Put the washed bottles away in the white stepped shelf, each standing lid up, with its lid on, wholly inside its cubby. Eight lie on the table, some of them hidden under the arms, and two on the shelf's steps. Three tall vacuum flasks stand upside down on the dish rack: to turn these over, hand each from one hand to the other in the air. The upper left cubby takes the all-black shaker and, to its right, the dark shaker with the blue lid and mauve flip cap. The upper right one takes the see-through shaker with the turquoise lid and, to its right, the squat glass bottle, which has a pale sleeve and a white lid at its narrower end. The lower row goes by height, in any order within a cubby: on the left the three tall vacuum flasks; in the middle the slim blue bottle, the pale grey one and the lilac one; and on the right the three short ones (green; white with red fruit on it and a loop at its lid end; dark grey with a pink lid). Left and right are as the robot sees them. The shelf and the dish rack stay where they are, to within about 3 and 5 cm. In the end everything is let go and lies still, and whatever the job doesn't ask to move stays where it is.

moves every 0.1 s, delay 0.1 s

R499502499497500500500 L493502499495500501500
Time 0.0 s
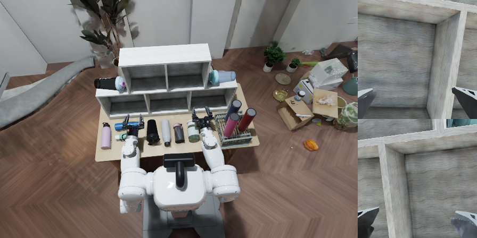C560 R537786439482488598597512519079e567789298 L424792427502493600599488497079e433788283

R499503497494499500500 L486504498491501501500
R499503495491497500500 L476505498485504504500
R500504494487496499500 L471509500478507506500
R500502494485494499500 L467507503476508509500
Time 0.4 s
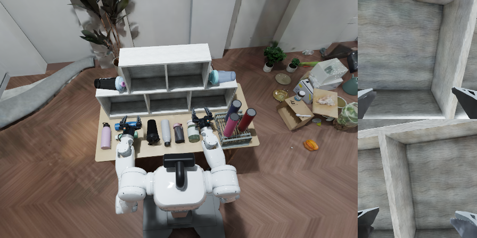C560 R536789437477506597596515522079e570788298 L414798426509523597599492492079e421784286

R500500495484493499500 L468506506475510510500
R501498497484493499500 L467508507473512510500
R501495498484492499500 L466509508472512510500
R502496498484492499500 L466509506473510510500
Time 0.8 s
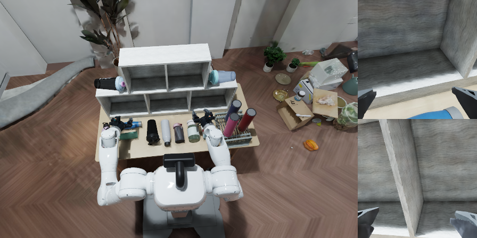C560 R535791435466531589594520529079e575786303 L401803427520561577597498477079e402770299

R502495498484492498500 L465509505473508509500
R501498497483493498500 L464509501474505508500
R501498497483494499500 L463506498475502507500
R501500498486496499500e511490524 L465505493478498506500
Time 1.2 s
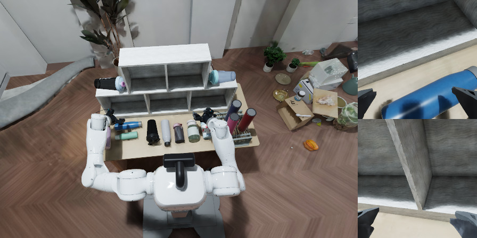C560 R535792432459552575591525533079e580783311 L390807426519585549596496471079e391755314

R501499499491498499500e527482519 L466503491481494505500
R500503496491498498500 L475502491487494503500
R501506495491498497500 L479500492491495503500
R499507495491499497500 L481502490492495503500
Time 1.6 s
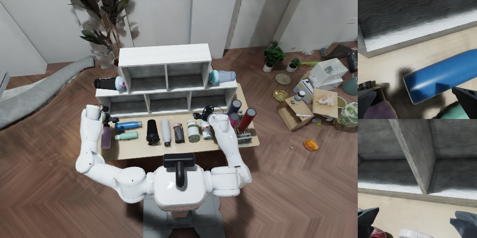C560 R534793430458564564591529531079e589775320 L379808422513594531598493480079e388738324

R499509493489500496500e523476516 L483501490493494503500
R498511491488500496500e520476517 L481500488493493503500
R499512491489501496500 L481500487493493503500
R496515488488502496500 L479499486493491503500
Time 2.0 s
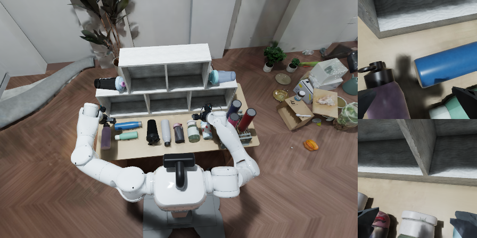C560 R534798426462575554592529526079e594769325 L375808418510597524599493489079e387728327

R493517485486503496500e501490515 L479499485494490503500
R493518485487504495500e502490514 L477498483494489504500
R495518486489505494500 L479498482493488503500
R495515487492504496500 L483498485494491503500
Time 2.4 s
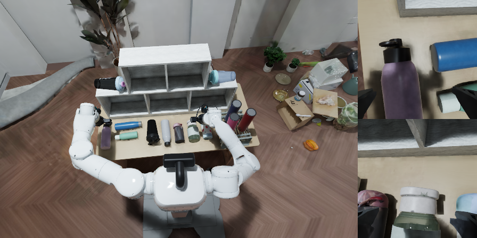C560 R532805420471586541596526514079e594765330 L368808411505598517600494507079e387719329

R494512490494502498500e504489509 L485498488496493503500
R497507495497501499500e506489507 L492499493498496501500
R502502500 L497499498
hold
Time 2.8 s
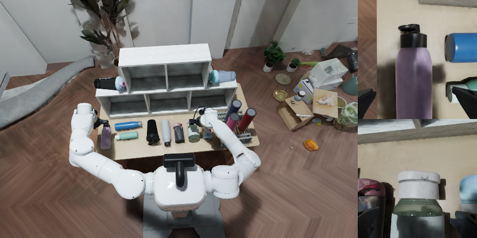C560 R530808417473589537596525511079e594763333 L364808408502599513599496513079e388715330

hold
hold
R497507503499500495500 L501510497497500501500
R494514506499501491500 L502520494494500503500
R486530513499500490500 L503540492493500504500
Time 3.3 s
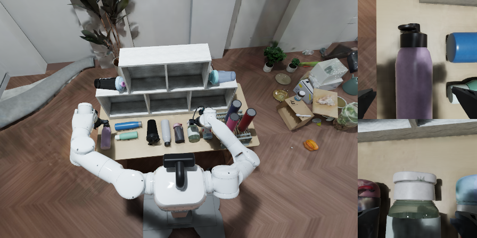C560 R529813419482591538598516510079e590764336 L365813407500600509599499513079e390718334

R486543518499500489500e477499524 L501554493493500504500
R487544515499499494500e483495521 L500553493495500502500e521527525
R494537515500499496500 L499544496e520526520
R498528510 L493530496498500502500
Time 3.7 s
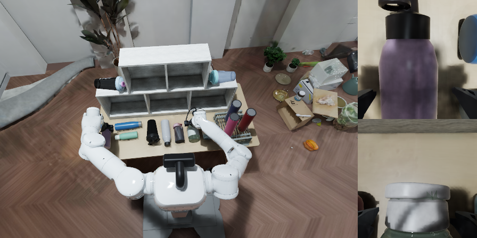C560 R525827425489592538599508510079e584764342 L366830407498600505599501513079e395725341

R496519506 L496521497
R499509504500500500460e501493507 L498510499499499501460
R499503501500500500460e504491506 L499505499500499500460
R502500500500500500460 L500501500500500500460
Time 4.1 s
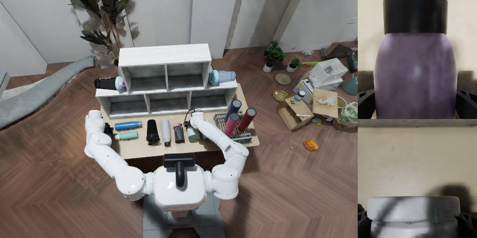C560 R524832427489592537599508510067e581764344 L365835406497600503599503514058e399730344

R502500500500500500460 L500501500500500500460
R502500500500500500460 L500501500500500500460
L500501500500500500460
hold
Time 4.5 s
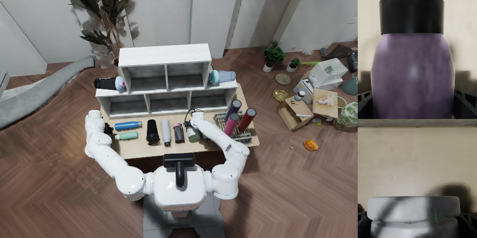C560 R524832427488592537599508510067e583763344 L365835406497600503599502514058e398729343

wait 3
R500495501505501501490 L501492500501501500490
R500490501510502502490 L501484500
R498480500518503505490 L508472504507503498490
R497472501524504507490 L515466507512506497490
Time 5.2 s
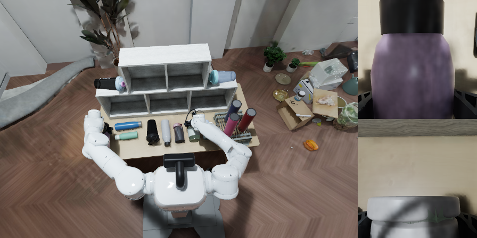C560 R525826429487582556599511508067e589764338 L366829406497600509599502511058e393723337

R497470498527504507490 L533462511515510495490
R497470498528503507490 L547462516517513495490
R497473497528502505490 L557463518518514494490
R498475497529502504490 L559464518518514495490
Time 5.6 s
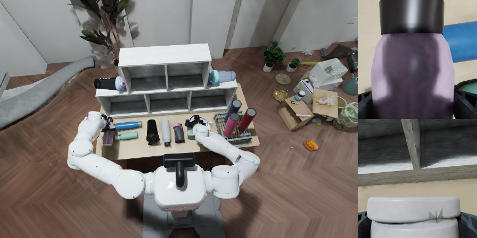C560 R525814430484554583598516508067e595765329 L380817411504596529600497495058e385715325

R496479497529501503490 L561466519518514495490
R497483498528500502490 L563468519518513495490
R497487501528500501490 L563471518518512495490
R497489502529500499490 L564472517518512495490
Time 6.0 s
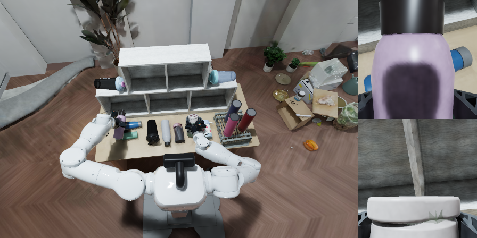C560 R525803431484505599598514515067e594769323 L408803420518583553596496474058e382715317

R496472502521505498490 L563475517518511495490
R497453503514510498490e486511500 L564477516518510494490
R491433509517512499490e478513506 L564481515518508494490e503509509
R491433512518514499490 L565483515518508494490e505511515
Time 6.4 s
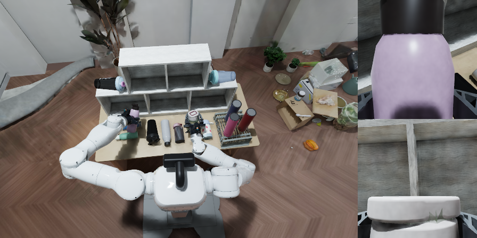C560 R524784433499481598600506503067e586774325 L433794429531563571592499461058e383717320

R489434514515513499490 L566487515518507493490
R491432516512513498490 L565490515518505493490
R493429516510512498490 L565494514518503493490
R493429516508510499490 L566497513518503492490
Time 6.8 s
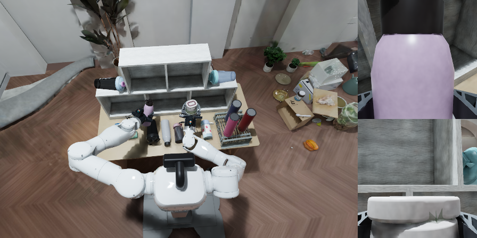C560 R521762438514468594599502486067e577776332 L455790436539541582590502457058e388722330

R493428515506509499490e473498522 L565501513518501491490e530534537
R493427515505508499490e470496522 L563504515517499490490e537543535
R495432514503508501490 L560507514516498489490
R496434513502507500490 L556508513516498489490
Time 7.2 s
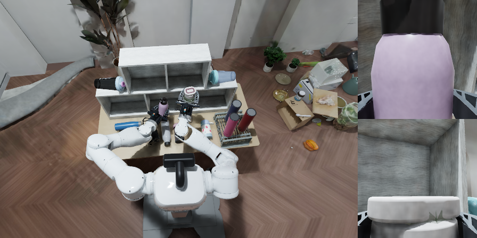C560 R519733445526463589596499472067e566773342 L484791444542509590591501458058e404736345

R497448510502505500490 L542509510512498492490
R498461507502503501490 L530509508508498494490
R498481504e488498505 L513503506504498497490
R499490500e492502500 L504499503e503508498
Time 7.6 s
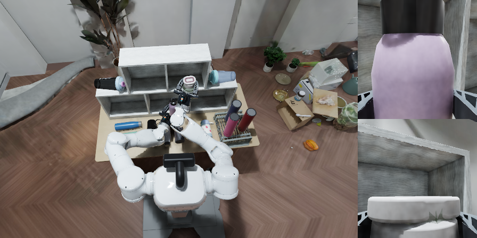C560 R518720447529461588595499468067e561770347 L495794446540497591591499460058e415746351

L499496503e498503497
L499496502
R499497500 L500497501
R499497500 L500497501
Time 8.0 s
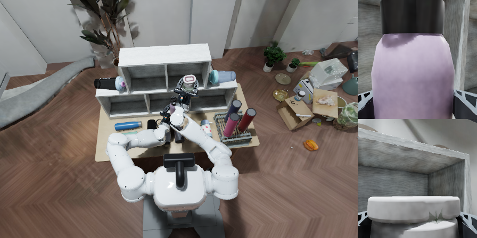C560 R518721447529462588595500468067e559770347 L494794447540497592592499460058e416747351

R500498499 L500497501
L500498501
hold
hold
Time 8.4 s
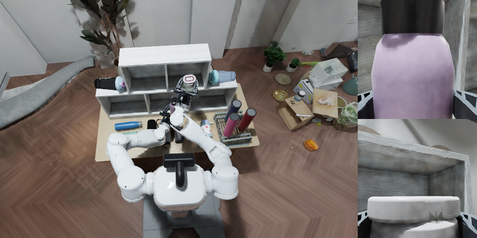C560 R518720447529462588595500468067e559770347 L494793447540497592592499460058e417747352

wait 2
R503500510 L504500509
R507501519 L509500517500499500490
R514501535 L515501531
R518501546 L520504540500498500490
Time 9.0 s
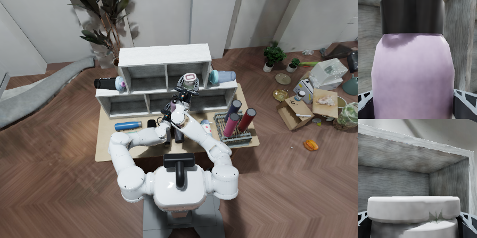C560 R520721455528462588595500469067e558768349 L498793454540497592592499460058e423749354

R521500550 L518504544500497500490
R521500549 L517506543
R516501539 L511510534e543518498
R513501529 L506513524e539518495
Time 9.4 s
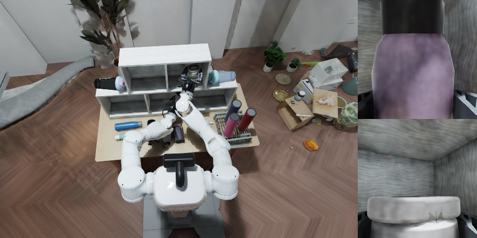C560 R527722475529462588595500469067e556761355 L506795472539496592592500461058e440754356

R505504516 L500516512
R503507508 L499514505
R500506503500500500514 L498509502500499500522
R499502501500501500512 L499505500500499500522
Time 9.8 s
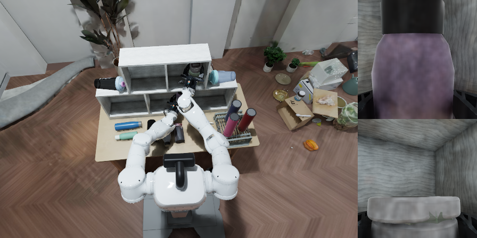C560 R529724479530461587595500468073e554759357 L506799474537496593593500463068e448757355

R499500501500500500510 L500502499500500500518
R499503501 L500504499
R497501492 L499503494
R494498484 L496501490
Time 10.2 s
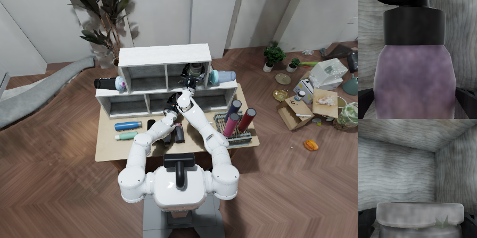C560 R528723477530461587595500468078e555760356 L505799473537496593593500463079e445757355

R487493468498500500500 L493496479
R484490456498501500500 L490492471
R496503449496504498500e508527476 L490492460495502493500
R512520448493508496500e512530470 L491492453492503486500
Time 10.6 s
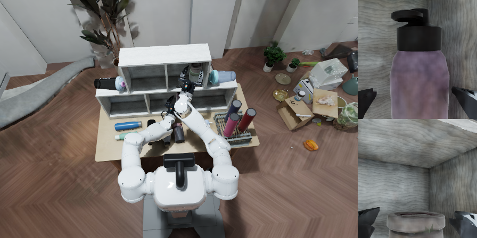C560 R527720458534464587593496463078e560767349 L500795460537497593593493463079e429756352

R527535452491509497500 L496499449488504479500
R531538455492508497500 L501506448485505474500e464518471
R533541457493508498500 L505509448484506472500e471524467
R532542457493507499500 L503510450483505471500
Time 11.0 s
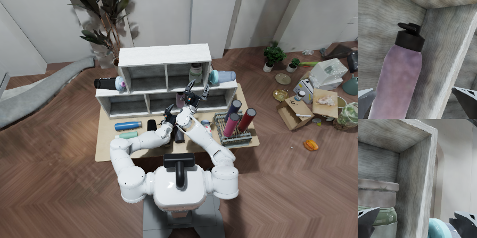C560 R540734440543471585587489452078e567777335 L501796440543499591579452462079e415759343

R531543456492506500500e513524450 L506506453484504471500
R531542456493506501500e508523445 L506504455484504471500
R530545455493506504500 L506499459484504471500e487521464
R529544454493505504500 L504497462484503472500e489521463
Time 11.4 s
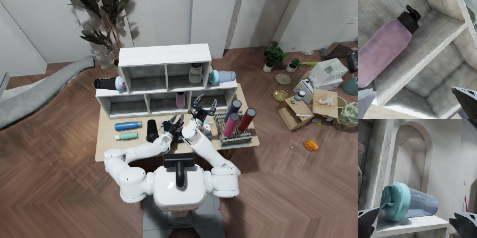C560 R553749422551479583583487446078e573784315 L504796423547498588548417472079e409766330

R527542453493504505500 L503490467484502471500
R527542452493504506500e503506435 L504486471484502470500
R526541452494503508500e497503430 L504477477485502470500
R527545450494503510500 L504472482485501471500
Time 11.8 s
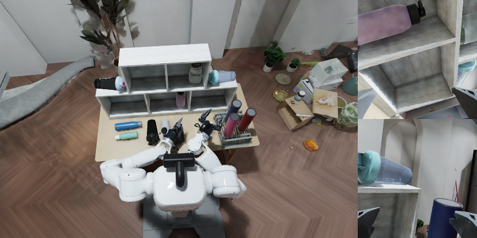C560 R563762406556488582582491443078e578785296 L505790414548496587512401489079e407770320

R523540454494503508500 L503463490486500473500
R520536457494502507500e501485444 L503459495487500474500
R516528466496501507500e493487451 L501464500491499480500e505509487
R514525471496502506500 L502472501493499486500e507509490
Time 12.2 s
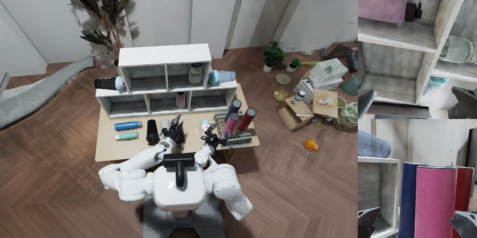C560 R572776389559500581581498441078e580780275 L506774412545494589474404507079e407773315

R507514484498501503500 L501487501496500493500
R502507495 L501495499
R500502499 L500502499
R500502500 L500502499
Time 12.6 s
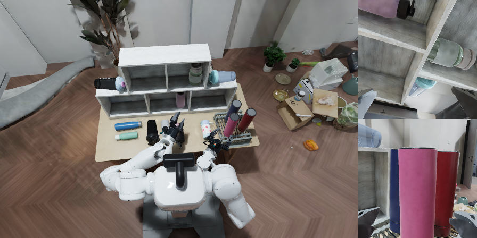C560 R574778386559501580580498441078e580778269 L506771412545494589470405508079e408775314

R500502500 L500502499
R500502500 L501502499
R500502500
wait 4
R507501507499497500500
R514501514499495499500
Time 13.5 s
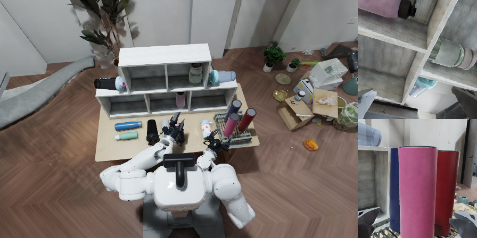C560 R575779388557503582582498443078e582777271 L506772412545494589470405509079e408775313

R526498526500495499500
R532500538500495499500
R531495537502497498500
R526495532e502507520
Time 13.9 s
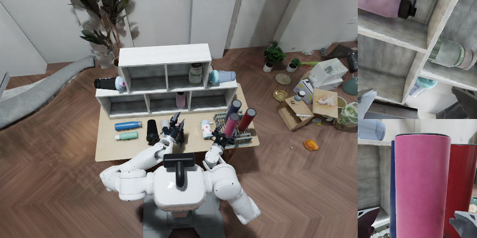C560 R584780401551503586586497449078e587776275 L507772412545494589470405509079e408775313

R517497523e498507515
R512498516
R505499509500500500460
R503498504500500500460
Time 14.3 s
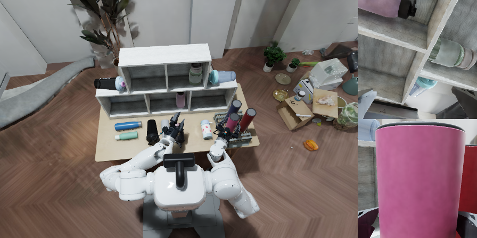C560 R589780408551502586586496449065e587778280 L507772412545494589470405509079e408775313

R501499501500500500460
R500499500501500500460
R498491501503499503460
R496483502504497505460
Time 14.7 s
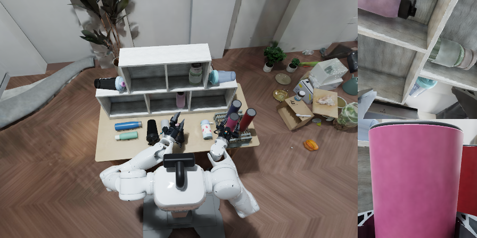C560 R589779408551503586586498449063e587778280 L507772412545494589470405509079e408775313

R483480507511492511490
R471483512516487516490
R461491515517485519490
R454494517517485519490
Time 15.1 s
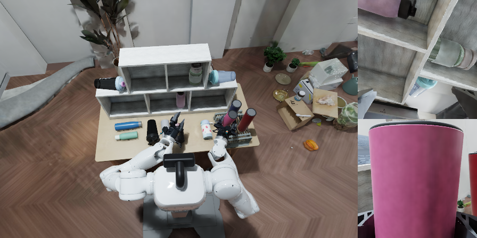C560 R578773412535495593591526467063e586779280 L507772412545494589470405509079e408775313

R450496519517485520490
R450495520517485521490
R451493519517486521490
R451492519517487522490
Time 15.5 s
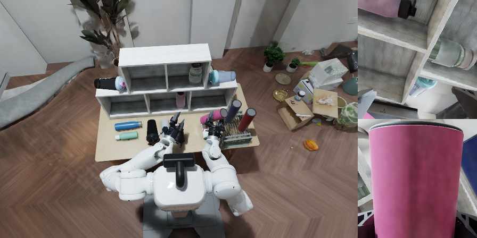C560 R557771419518481597582558497063e579783285 L507772412545494589470405509079e408775313

R450490518516487523490
R450488518516487523490
R453486516514488522490
R456486514512489521490
